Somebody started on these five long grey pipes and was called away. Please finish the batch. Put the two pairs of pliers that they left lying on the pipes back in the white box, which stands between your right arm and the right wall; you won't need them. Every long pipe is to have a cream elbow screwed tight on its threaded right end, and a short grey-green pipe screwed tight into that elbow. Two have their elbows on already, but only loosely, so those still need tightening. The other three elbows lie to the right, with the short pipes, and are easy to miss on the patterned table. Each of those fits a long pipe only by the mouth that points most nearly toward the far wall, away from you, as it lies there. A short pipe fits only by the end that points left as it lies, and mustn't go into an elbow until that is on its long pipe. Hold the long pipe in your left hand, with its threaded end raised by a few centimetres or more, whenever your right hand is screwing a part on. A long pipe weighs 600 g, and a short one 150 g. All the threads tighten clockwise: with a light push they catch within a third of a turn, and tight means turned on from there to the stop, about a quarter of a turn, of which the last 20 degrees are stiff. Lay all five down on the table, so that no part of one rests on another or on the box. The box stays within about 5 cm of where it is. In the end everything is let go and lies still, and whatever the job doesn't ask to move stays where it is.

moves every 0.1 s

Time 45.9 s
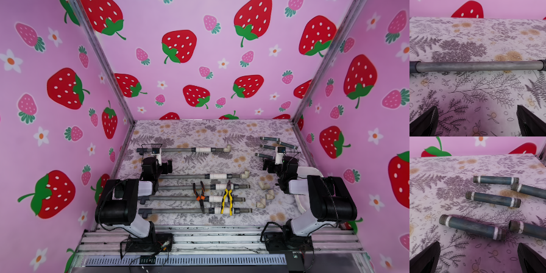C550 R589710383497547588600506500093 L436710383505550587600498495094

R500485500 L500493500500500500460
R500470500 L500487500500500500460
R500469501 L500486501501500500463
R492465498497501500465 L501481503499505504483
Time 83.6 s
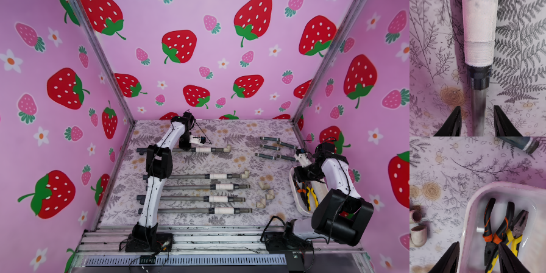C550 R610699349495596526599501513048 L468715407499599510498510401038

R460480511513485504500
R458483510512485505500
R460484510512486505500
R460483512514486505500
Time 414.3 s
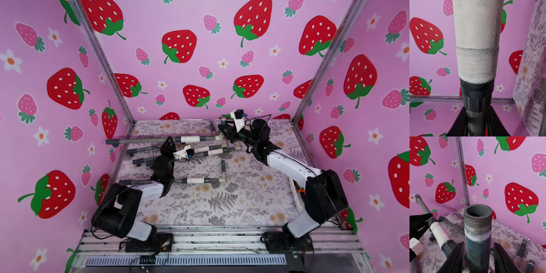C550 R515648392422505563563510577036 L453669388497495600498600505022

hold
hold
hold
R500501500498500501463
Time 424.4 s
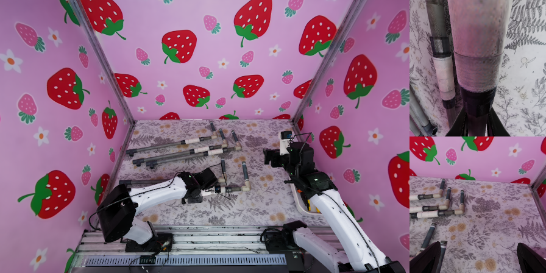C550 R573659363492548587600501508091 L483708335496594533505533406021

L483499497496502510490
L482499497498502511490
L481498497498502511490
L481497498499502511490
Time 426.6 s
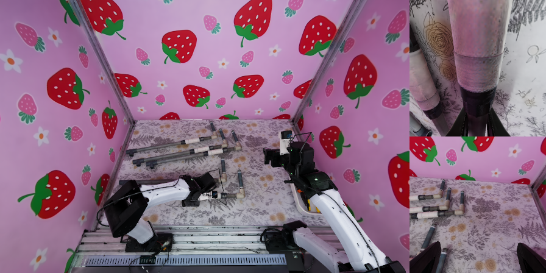C550 R573659363492548587600501508091 L478719334488594531499531405021

L503518500502499498490
L500517499
L498517497
L497513497
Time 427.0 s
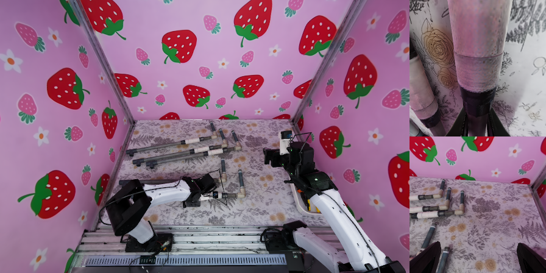C550 R573659363492548587600501508091 L479721335489594532500532405021

L498511497
L498509497500499500515
L497508497500499500515
L497509496499499500514
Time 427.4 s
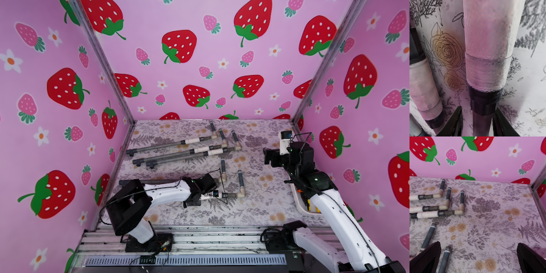C550 R573659363492548587600501508091 L480721336490593536501536407035

L495511490496500501500
L494511489495500502500
L494511489495500502500
L493510490495501502500
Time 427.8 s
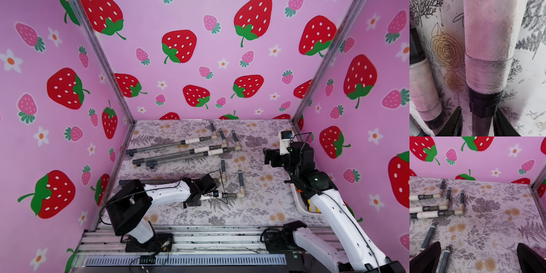C550 R573659363492548587600501508091 L480721336491593536502536407036

L494508490495501502500
L494508491495501502500
L495491487496501503500
L497473482496501503500
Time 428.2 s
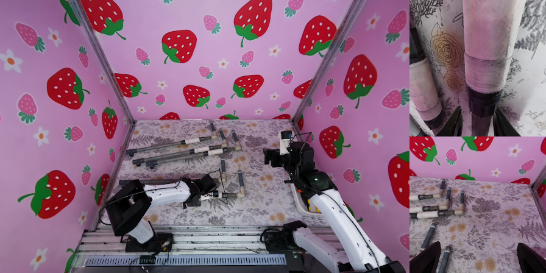C550 R573659363492548587600501508091 L480721336491593536502537407036

L493454481497493498500
L491436487501485492500
L474437500504478488500
L456448507503476489500
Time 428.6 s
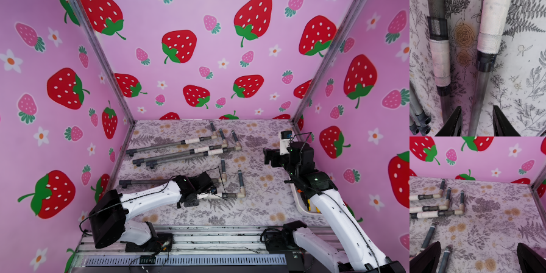C550 R573659363492548587600501508091 L476705332495593536516536408036

L447463511502477492500
L451471512501480493500
L459477510501484493500
L461478510501486493500
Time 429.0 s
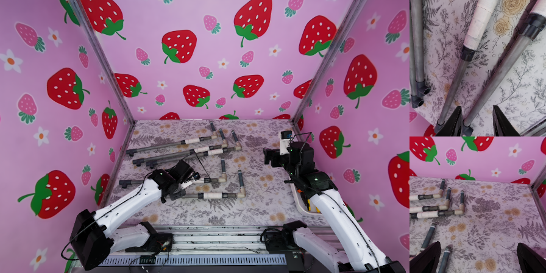C550 R573659363492548587600501508091 L460697337493593537542536417036

L463477511502488492500
L464475512503489492500
L466473514503490491540
L468470516504490491540
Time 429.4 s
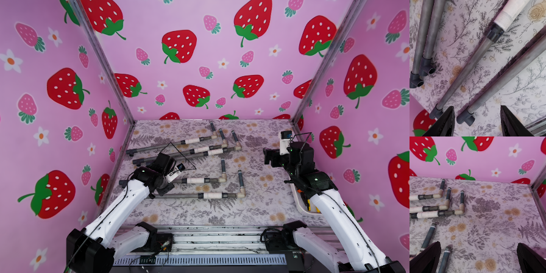C550 R573659363492548587600501508091 L448693339493593536558534426054

L472470516505492491539
L482475512505496493518
L486477510505498494510
L488478509505498495500
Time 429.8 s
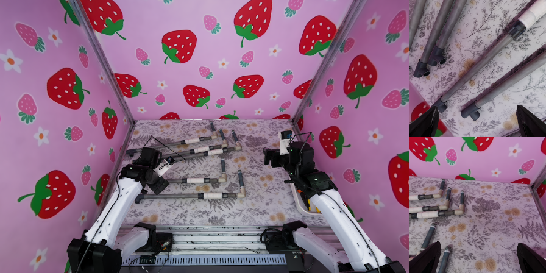C550 R573659363492548587600501508091 L438688343495593537569530435092

L486477510505497495500
L488479510505498496500
L491481509505499496500
L494483508504500497500
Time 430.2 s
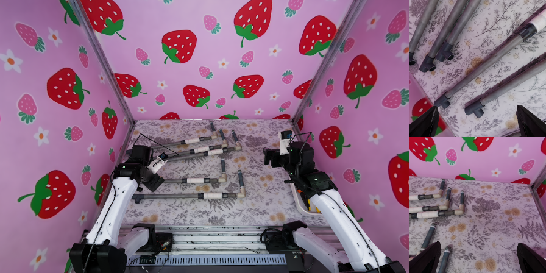C550 R573659363492548587600501508091 L433685345496592539574529440093

L494484508504500497500
L494483509504500497500
L493483508504499497500
L494483508504499498500
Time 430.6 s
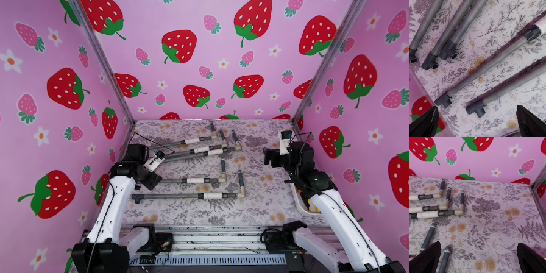C550 R573659363492548587600501508091 L431684346497592539577527442093

L497485507504500499500
L499487506504502499500
L500487505503502499500
L500487505503502499500
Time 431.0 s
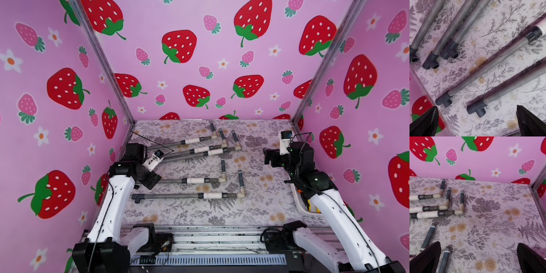C550 R573659363492548587600501508091 L431684346497592539577527443093

L500487505504502500500
L500488506504502500500
L500489505503501500500
L500493503
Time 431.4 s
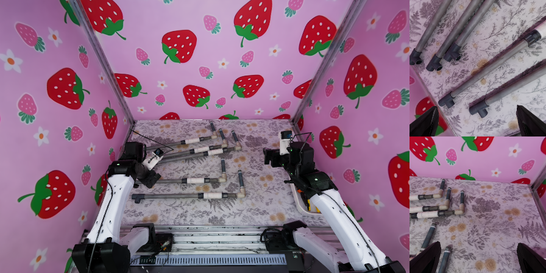C550 R573659363492548587600501508091 L431681347498591542577528442093

L500496501
hold
hold
hold
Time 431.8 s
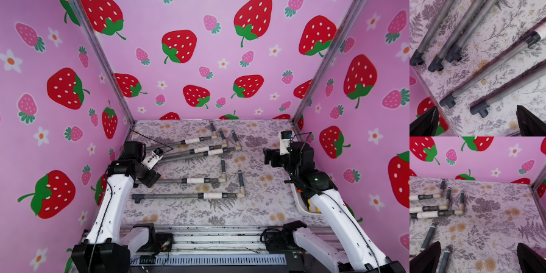C550 R573659363492548587600501508091 L431680347498591542577528442093

hold
hold
hold
hold
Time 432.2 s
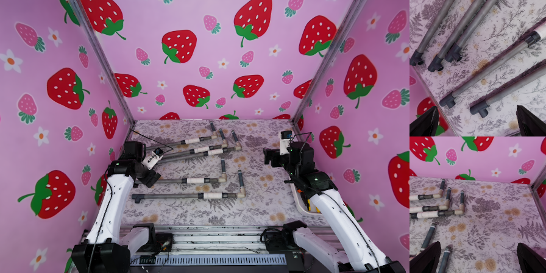C550 R573659363492548587600501508091 L431680347498591542577528442093

hold
hold
hold
hold
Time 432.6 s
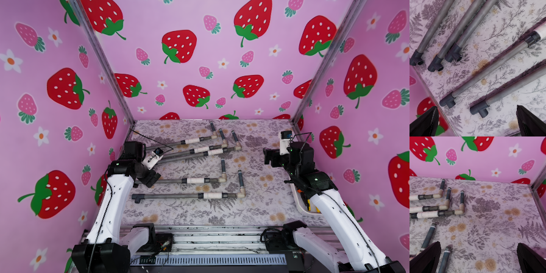C550 R573659363492548587600501508091 L431680347498591542577528442093

done
